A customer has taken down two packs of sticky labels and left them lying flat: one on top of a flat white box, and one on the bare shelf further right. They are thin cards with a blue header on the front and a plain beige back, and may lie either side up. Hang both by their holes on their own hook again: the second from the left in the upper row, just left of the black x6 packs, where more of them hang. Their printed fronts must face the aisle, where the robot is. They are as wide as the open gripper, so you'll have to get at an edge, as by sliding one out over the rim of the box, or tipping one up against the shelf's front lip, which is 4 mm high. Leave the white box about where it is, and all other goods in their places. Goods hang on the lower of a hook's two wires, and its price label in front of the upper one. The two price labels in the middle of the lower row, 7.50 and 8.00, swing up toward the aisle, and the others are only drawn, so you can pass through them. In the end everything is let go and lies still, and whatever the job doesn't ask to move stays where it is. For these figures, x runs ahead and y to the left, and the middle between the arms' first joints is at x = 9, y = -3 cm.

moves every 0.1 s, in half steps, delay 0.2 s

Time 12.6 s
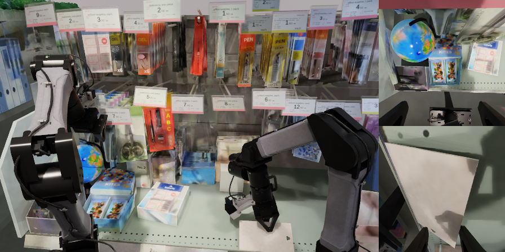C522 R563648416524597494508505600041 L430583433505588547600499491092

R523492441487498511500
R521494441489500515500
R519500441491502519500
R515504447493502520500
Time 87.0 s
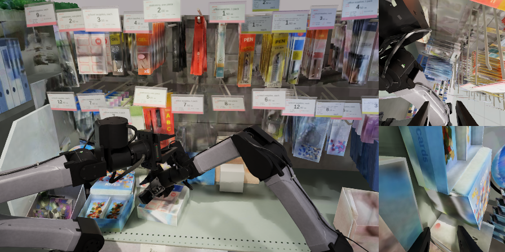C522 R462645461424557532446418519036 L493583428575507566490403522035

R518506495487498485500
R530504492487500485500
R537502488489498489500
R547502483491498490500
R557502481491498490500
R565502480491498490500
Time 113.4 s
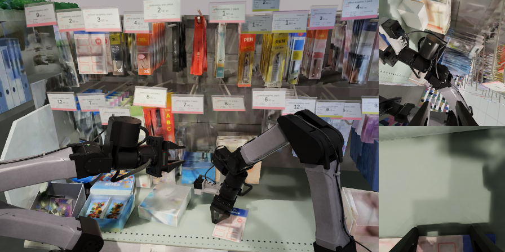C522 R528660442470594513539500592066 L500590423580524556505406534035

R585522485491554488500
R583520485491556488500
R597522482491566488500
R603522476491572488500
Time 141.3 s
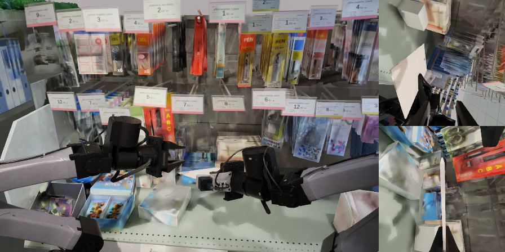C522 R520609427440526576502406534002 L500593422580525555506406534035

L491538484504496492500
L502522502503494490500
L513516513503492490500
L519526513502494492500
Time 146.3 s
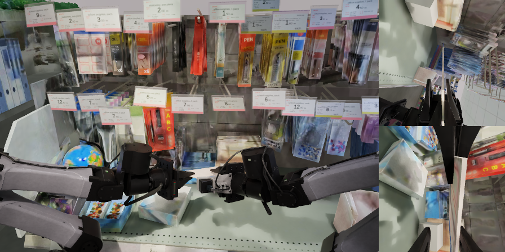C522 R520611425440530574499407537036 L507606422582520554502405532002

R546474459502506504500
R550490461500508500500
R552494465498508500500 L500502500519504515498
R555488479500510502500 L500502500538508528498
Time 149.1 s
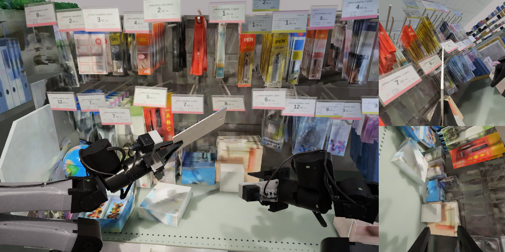C522 R543603408440526575503406535036 L497572409584459536554557439002

L444446493543476484498
L442450499541470486498
L444456501537468488498
L444458505533464490498
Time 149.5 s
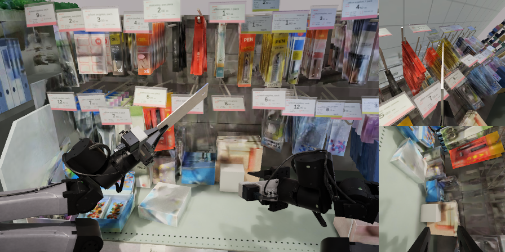C522 R543602409440526576503406534036 L487561409573442536568562461002

L444460507532462492498
L442460507530460492498
L440456505528458492498
L438452502528458492498
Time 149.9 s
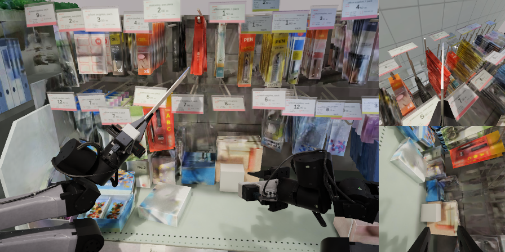C522 R543603409440526576503406535036 L477554411561431539577563491002

L436450498528456492498
L432448496528454492498
L431448490528454492498
L433452488526454493498
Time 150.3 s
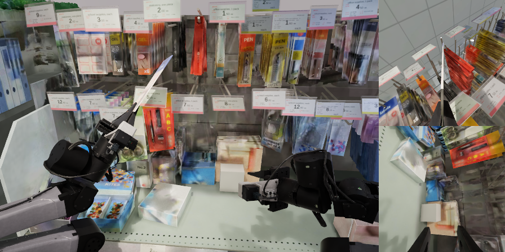C522 R543603409440526576503406535036 L470549412551424541578561515002

L435454488524454493498
L435456490522452493498
L432458498516450491498
L432460502512448491498
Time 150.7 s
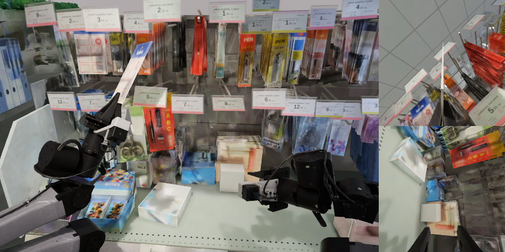C522 R543603409440526576503406535036 L460542411538417541572554542002

L430462510505450490498
L431466518501450490498
L429468526497450490498
L434472532493454488498
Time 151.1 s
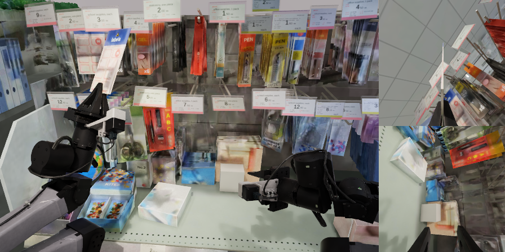C522 R543602409440526576503406534036 L449536411522412543557547567002

L440478541489460491498
L446480543487464491498
L462488536488478493498
L472490536486484495498
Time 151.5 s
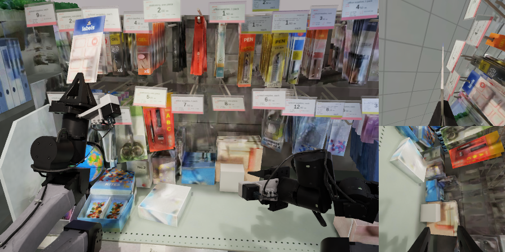C522 R543602409440526576503406534036 L438531414505412546534545583002

L476492537484482497498
L474494544482478499498
L480502543482486499498
L481508547478486499498
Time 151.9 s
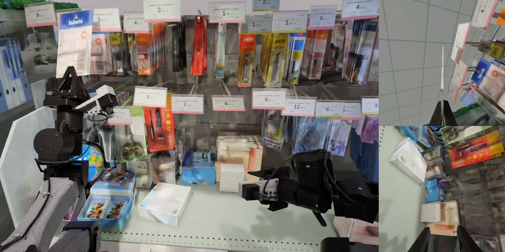C522 R543602409440526576503406534036 L435527415500411546524545586002

L485510549478488499498
L489508549478488501498
L489510551476488503498
L489512547478490501498
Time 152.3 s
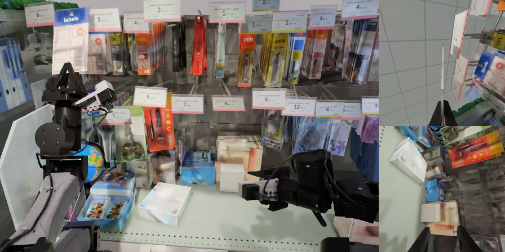C522 R543602409440526576503406534036 L433527417497413549517547586002

L489510545480490501498
L493510546480492501498
L492510543480494501498
L494512536482496499498
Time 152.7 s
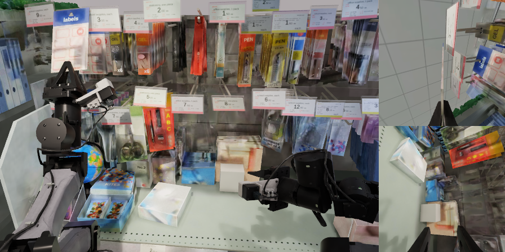C522 R543602409440526576503406534036 L431526420496414551510551586002

L494512528484500499498
L496512528486502499498
L497510526486502497498
L499510526486504497498
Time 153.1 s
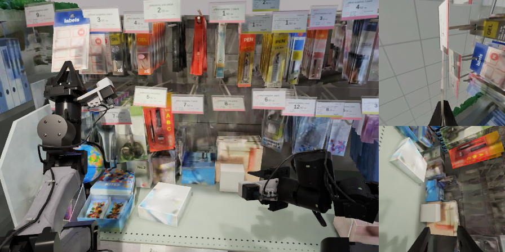C522 R543602409440526576503406534036 L431527421495416553506553585002

L499510524488504497498
L497510520490504497498
L499508516494502496498
L500504506
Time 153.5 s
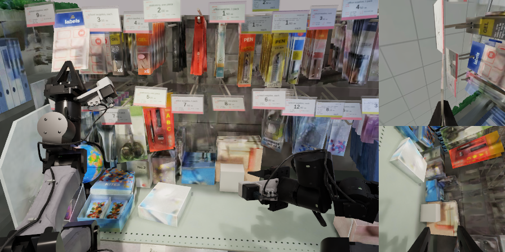C522 R543602409440526576503406534036 L430528424494418557507557582002

hold
L498498494
L496496494
L496496494
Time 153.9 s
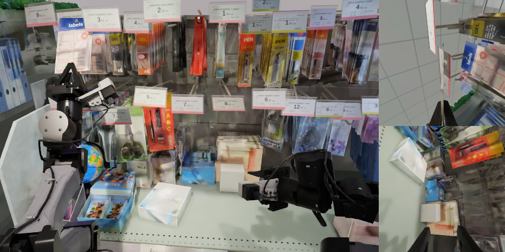C522 R543602409440526576503406534036 L431528425495420559509559580002

L498496494
L498496494
L500498494
L500496494
L500496494
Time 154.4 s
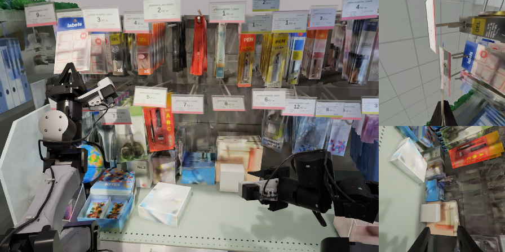C522 R543602409440526576503406534036 L430528425494420559509559581002

L502498494
L502498494
L502498494
L502498496
L502498496
hold
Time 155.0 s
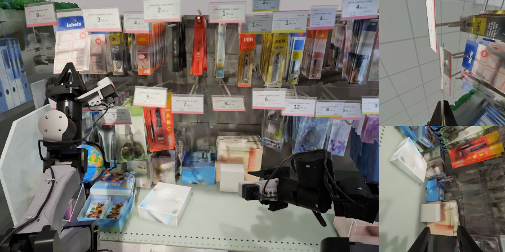C522 R543602409440526576503406534036 L430528425494419559508558581002

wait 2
L498500502500502500498
L498500504500504500498
L498500508
L501502516498506500498
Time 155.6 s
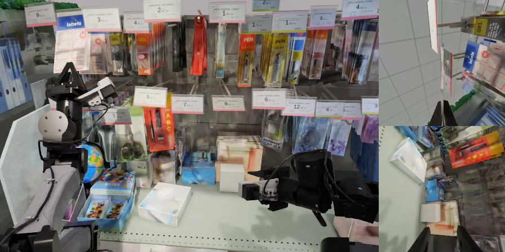C522 R543602409440526576503406534036 L430528424494419558508557581002

L501504524496506502498
L502506530496506502498
L502506530496506502498
L506504528498506502498
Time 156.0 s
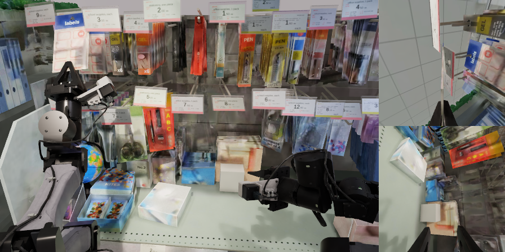C522 R543602409440526576503406534036 L429528426493418557509557582002

L505504524498506502498
L505504522498506502498
L505504520498506502498
L507504518498506502498
